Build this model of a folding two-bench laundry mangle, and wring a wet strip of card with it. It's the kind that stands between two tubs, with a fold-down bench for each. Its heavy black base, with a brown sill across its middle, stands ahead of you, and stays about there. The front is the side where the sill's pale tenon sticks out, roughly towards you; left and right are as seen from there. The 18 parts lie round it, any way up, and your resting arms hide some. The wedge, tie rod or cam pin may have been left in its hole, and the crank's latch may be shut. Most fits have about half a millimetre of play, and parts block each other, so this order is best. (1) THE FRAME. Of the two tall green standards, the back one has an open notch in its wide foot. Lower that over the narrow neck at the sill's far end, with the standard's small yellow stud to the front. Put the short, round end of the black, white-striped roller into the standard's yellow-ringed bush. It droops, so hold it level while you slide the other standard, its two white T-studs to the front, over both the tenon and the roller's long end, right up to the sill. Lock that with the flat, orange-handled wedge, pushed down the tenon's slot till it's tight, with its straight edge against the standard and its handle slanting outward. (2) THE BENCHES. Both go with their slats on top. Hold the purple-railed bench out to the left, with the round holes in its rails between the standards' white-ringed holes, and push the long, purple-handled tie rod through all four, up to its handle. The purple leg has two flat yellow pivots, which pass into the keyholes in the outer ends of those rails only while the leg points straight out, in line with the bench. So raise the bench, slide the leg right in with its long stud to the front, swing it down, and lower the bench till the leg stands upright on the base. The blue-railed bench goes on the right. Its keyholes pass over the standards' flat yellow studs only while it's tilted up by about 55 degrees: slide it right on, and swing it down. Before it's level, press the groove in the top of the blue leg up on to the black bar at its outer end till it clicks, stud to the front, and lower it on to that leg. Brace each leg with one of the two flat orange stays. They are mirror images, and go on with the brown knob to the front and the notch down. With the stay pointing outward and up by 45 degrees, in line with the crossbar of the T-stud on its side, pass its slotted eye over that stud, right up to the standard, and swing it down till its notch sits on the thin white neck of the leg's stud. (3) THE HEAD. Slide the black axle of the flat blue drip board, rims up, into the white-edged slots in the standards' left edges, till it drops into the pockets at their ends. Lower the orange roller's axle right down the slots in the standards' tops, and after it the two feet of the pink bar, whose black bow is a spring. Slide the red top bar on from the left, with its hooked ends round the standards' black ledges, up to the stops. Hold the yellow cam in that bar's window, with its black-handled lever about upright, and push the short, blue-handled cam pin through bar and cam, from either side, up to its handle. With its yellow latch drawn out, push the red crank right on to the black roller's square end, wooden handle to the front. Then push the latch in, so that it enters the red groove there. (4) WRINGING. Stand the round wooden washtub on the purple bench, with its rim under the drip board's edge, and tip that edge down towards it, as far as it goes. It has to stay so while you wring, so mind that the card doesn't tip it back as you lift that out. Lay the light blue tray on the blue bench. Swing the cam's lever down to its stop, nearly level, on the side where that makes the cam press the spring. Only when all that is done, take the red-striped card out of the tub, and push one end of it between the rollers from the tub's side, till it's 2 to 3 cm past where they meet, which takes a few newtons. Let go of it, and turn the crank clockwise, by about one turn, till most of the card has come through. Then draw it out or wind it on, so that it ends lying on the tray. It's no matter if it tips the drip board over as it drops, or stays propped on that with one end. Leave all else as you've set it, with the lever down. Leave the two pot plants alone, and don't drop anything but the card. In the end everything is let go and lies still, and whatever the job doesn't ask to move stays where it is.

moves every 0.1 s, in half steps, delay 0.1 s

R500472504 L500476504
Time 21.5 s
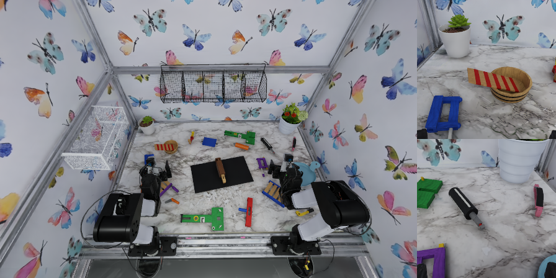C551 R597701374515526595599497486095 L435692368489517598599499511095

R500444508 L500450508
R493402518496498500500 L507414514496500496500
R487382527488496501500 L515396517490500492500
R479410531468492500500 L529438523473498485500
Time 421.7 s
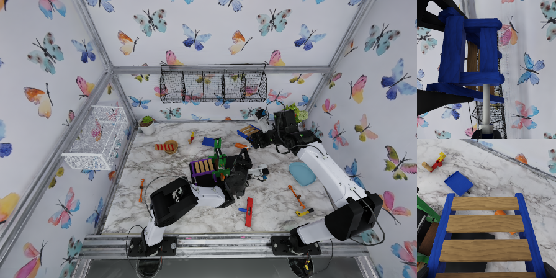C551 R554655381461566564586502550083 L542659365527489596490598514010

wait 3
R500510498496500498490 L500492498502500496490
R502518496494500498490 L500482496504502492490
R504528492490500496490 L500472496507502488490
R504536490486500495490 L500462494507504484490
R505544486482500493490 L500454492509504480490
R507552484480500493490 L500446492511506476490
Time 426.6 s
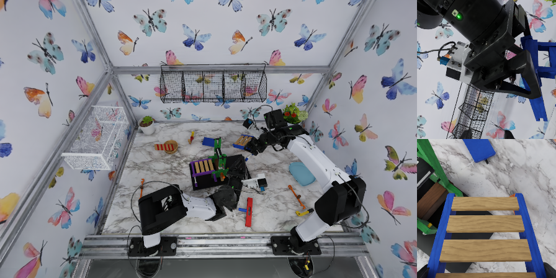C551 R550668380460580545566491575083 L536655350536482591528596508026

R494474510510492500490 L473630519476488547500
R490484510508486498490 L457646512470490547500
R489482512508486498490 L455646512472490549500
R489480512508490500490 L459642514474488551500
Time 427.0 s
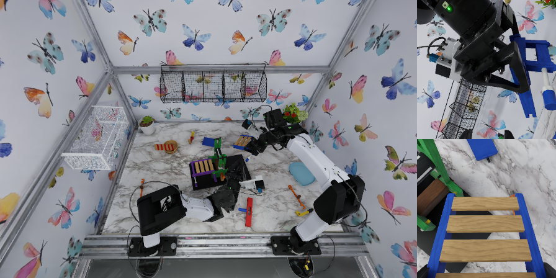C551 R550668380460581544563489577083 L536658349538484591531595504026

R488486507506484500490 L451654512470490547500
R488480507508486500490 L453652512472490549500
R488478509508488502490 L455646512474488551500
R486484507506482500490 L447654510470490549500
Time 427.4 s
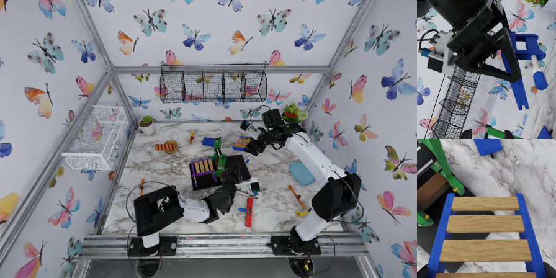C551 R550670380461583540558488581083 L532663349540488591532595498026

R486480507506484502490 L450646508472490547500
R486478507508488504490 L451642510474488551500
R488478505508492504490 L459630512478486551500
R486484505506484502490 L442648505470488549500
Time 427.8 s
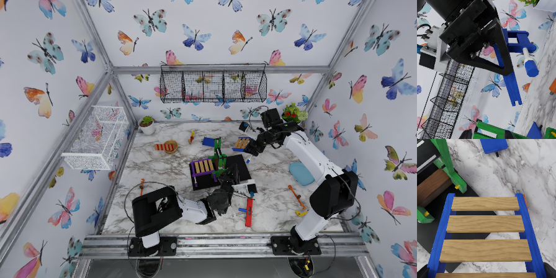C551 R550672380461584538554488583083 L531666348541491591533594494026

R486484505506484502490 L442646505472486549500
R488484507506488504490 L444642507474486551500
R486488505504482502490 L436652505470486549500
R486484505506484502490 L438648505472486549500
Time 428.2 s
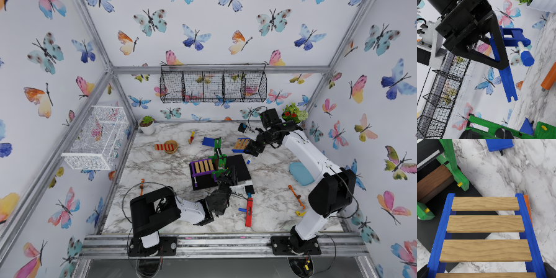C551 R549673380461585535549487586083 L529669347542495590535593489026

R486482505506488502490 L440642505474486551500
R486490503504482500490 L432650501470488549500
R486484505504484502490 L434644501472488549500
R488484507506488504490 L436640503474486551500
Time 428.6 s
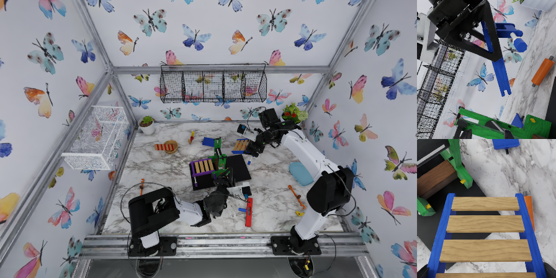C551 R549674380461586532544487589083 L526674346543499590536592484026

R488480505506492506490 L446628505478486551500
R484492501504478502490 L428644499472486549500
R484492501502480502490 L426642499472486551500
R484490503502484504490 L430638501474486551500
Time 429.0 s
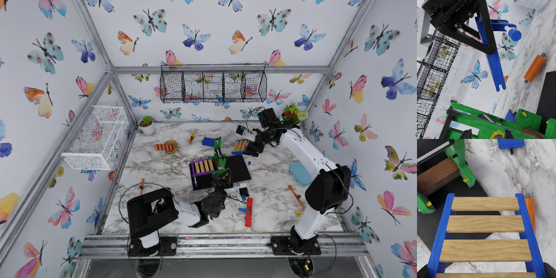C551 R548676381461587529539487591083 L524677346544502590537591480026

R482500501502476500490 L420646496470486549500
R484492501504478502490 L424642496472486549500
R486488503504482504490 L426638499475486553500
R488482501504488506490 L438624503480486551500
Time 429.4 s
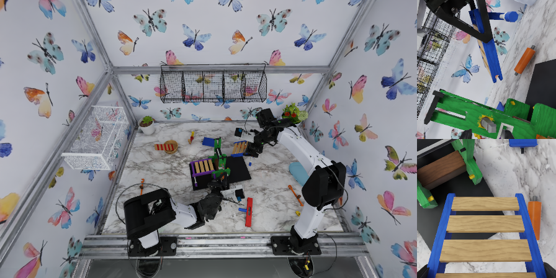C551 R548679381461589525531488594083 L521681345545506589538589475026

R482492499502476504490 L440618503482486551500
R478506499500464500490 L440618503481486553500
R476522497496452498490 L440618503481486553500
R476532491494446498490 L446608501484488551500
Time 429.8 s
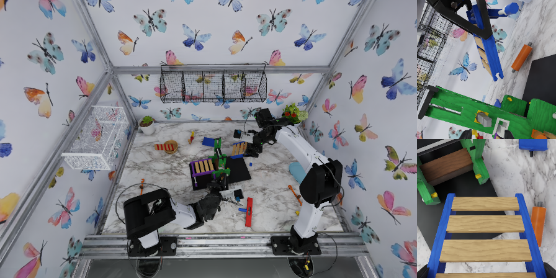C551 R546681381460590519521488597083 L520683345544509589536589473026

R479530487494446500490 L460590500486490543500
R479522485494448502490 L472570499488492535500
R483506487496462504490 L482548499491496526500
R482502491498474500490 L488532499495498520500
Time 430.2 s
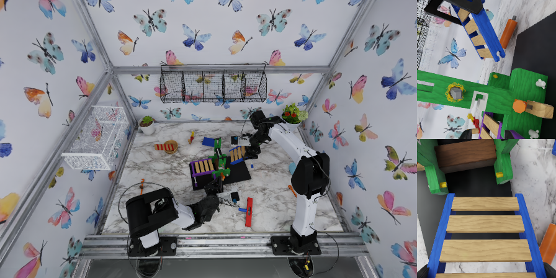C551 R545689381461592506498493600083 L515692345539518590525592471026

R484502493498484494490 L492522498495500514500
R484496495498490496490 L496516498498500508500
R482496495500494492490 L498508498
R484494493500496490490
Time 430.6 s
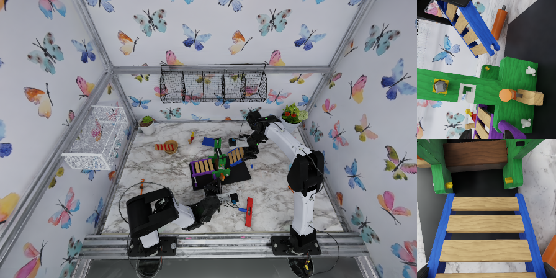C551 R543691381463593502490494599083 L514696345536523590519593469026

R484490495503498488490
R482490497503500486490 L502496500
R484492497503502486490 L502496500
R486494497503502486490 L502496500
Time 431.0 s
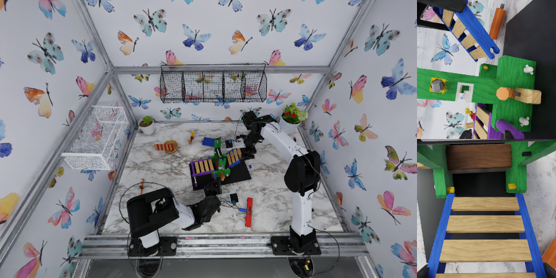C551 R540690380469595502487493599083 L513696345536523590518593469026

R492494498500502490490 L502496500
R498492498500502494490
R500492500
R500492500
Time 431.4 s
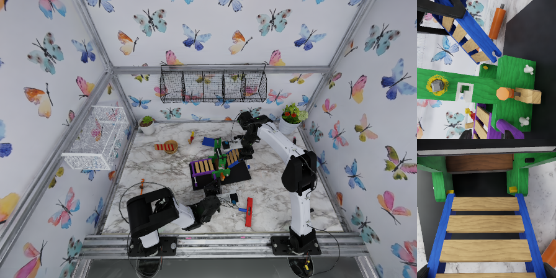C551 R539691380473596503486493599083 L513696345536523590518593469026

R500490500
R498490500
R498492500
R498496498
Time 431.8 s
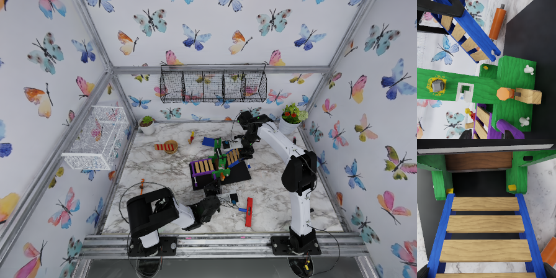C551 R539690380474596503487493599083 L513696345536523590518593469026

hold
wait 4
R496504500
R492508498502500498490
R492508496
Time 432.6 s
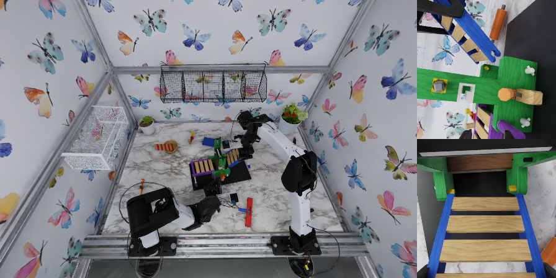C551 R538690379474596503487493599083 L514696345536523590519593469026

R494510494
R500508494
R504504496
R502498494
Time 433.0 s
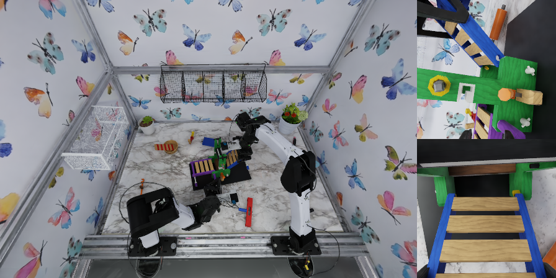C551 R537691379475597503487494599083 L514696345536523590519593469026

R502494494
R502496494
R502496494
R502498496500498500490
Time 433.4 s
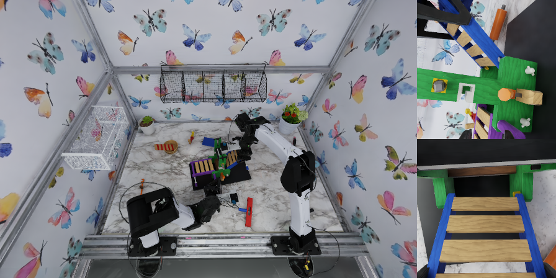C551 R537692379475597503487494599083 L514696345537523590519593469026

R504498500
R504496504494496500490
R504496506492494498490
R502500508488490497490
